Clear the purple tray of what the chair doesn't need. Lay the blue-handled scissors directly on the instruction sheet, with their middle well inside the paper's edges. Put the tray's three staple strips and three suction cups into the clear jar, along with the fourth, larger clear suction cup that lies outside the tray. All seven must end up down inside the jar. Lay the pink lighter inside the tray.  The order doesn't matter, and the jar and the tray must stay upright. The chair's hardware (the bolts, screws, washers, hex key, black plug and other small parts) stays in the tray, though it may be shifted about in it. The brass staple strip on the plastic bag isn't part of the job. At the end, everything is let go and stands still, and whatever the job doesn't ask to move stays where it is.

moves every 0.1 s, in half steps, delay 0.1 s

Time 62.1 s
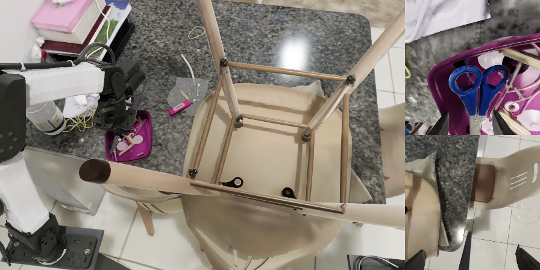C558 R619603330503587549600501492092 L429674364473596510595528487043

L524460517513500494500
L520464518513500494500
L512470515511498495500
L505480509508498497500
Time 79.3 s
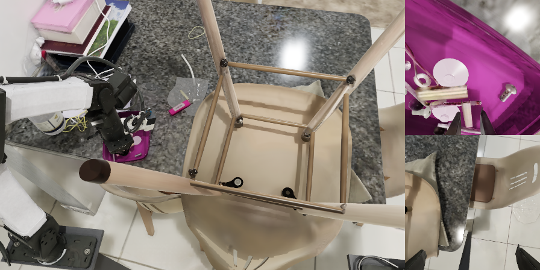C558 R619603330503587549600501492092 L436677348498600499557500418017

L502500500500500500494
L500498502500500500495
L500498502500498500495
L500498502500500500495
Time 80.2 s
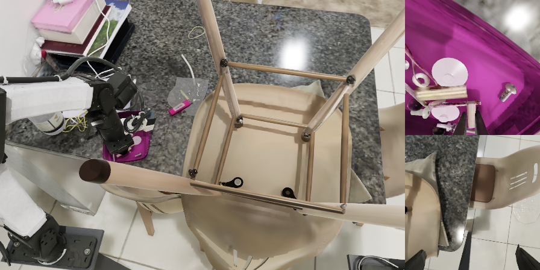C558 R619603330503587549600501492092 L436677348498600498557500418007

L505440505511500495500
L503418508511500495500
L508416515506498497500
L511420523504498498500
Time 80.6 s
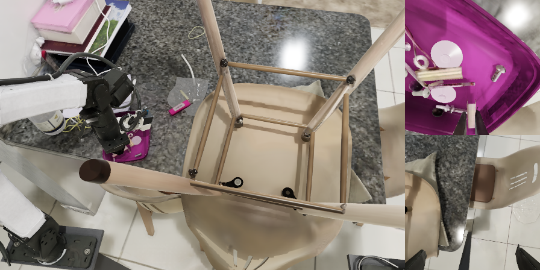C558 R619603330503587549600501492092 L435671345497600497557499418007

L511442525506498497500
L510466519508500497500
L508480513506500497500
L505484509506500497500
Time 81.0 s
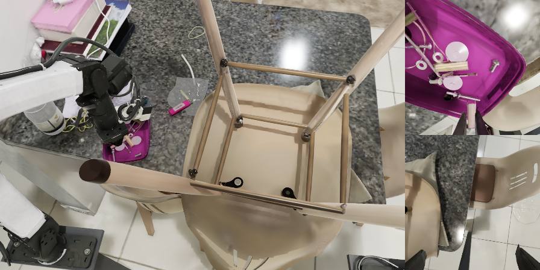C558 R619603330503587549600501492092 L436664347497600497557499418007

L505484511506498497500
L505484511506498497500
L505486511506500497500
L503490506
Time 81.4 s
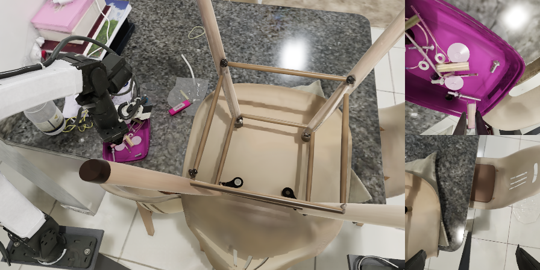C558 R619603330503587549600501492092 L436664348498600498557499418007

L500494502
L500494502
L500494502
L500494502
L500494502
L500496502
hold
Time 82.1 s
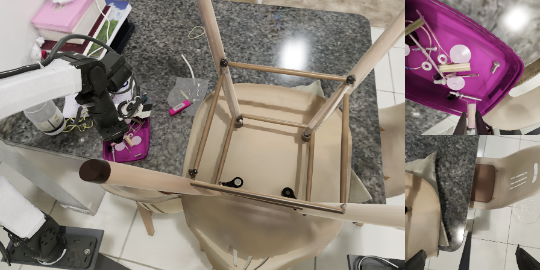C558 R619603330503587549600501492092 L437663349498600499557500418007

hold
hold
L473478511503498494500
L446458521509496489500
L420432536514498482500
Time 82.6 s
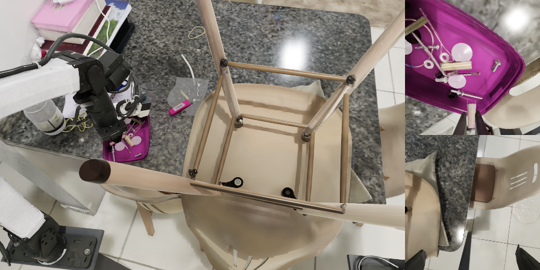C558 R619603330503587549600501492092 L434661349499600500558500419007

L410420541515500478500
L406420543517504474500
L406424543517508472500
L422442538515512474500
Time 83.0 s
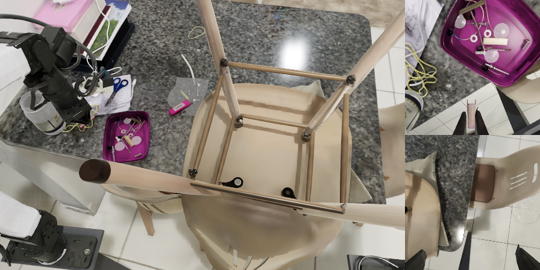C558 R619603330503587549600501492092 L417647356508599509565501424007

L436458534515514476500
L445470531511514476500
L462482523508512481500
L459496529506512481500
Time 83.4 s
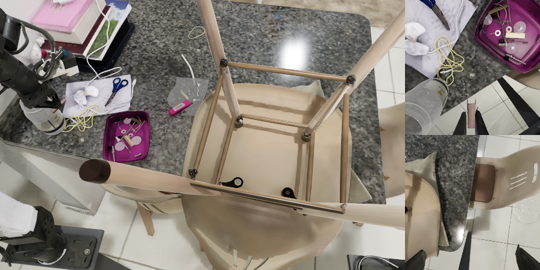C558 R619603330503587549600501492092 L403638362517597518566502425007

L451504530506510479500
L436506536506506479500
L455508528506508481500
L463512529506508481500
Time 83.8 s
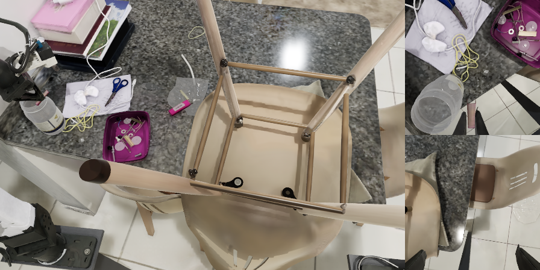C558 R619603330503587549600501492092 L392635366523595522566501425007

L467514526506508481500
L463516527506506481500
L468518522504506481500
L476518519504506483500
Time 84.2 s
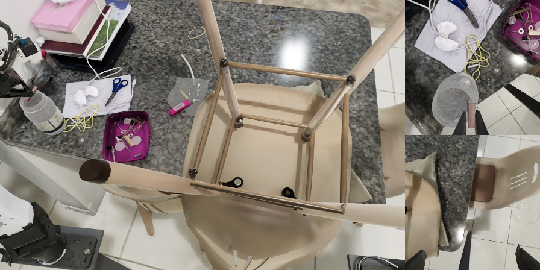C558 R619603330503587549600501492092 L385635369528592526566501425007

L488524516502506486500
L495528513501506488500
L499532512501504490500
L497534510501502490500
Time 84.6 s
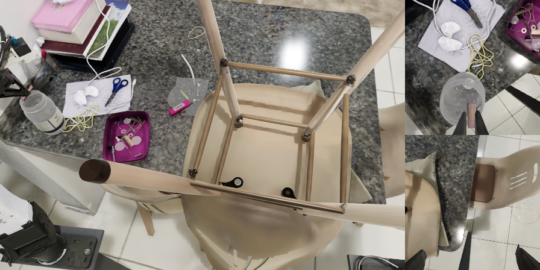C558 R619603330503587549600501492092 L382636371531591527565500424007

L497540506499502490500
L500546502495502489500
L504546498493502489500
L506544497493502489500
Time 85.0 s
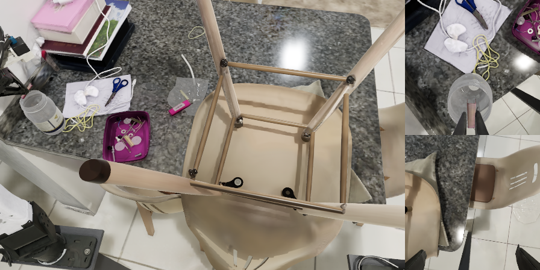C558 R619603330503587549600501492092 L380637372531590530564503424007

L505540495493502489500
L505538495493502489500
L506538497493502489500
L506538497493502489500
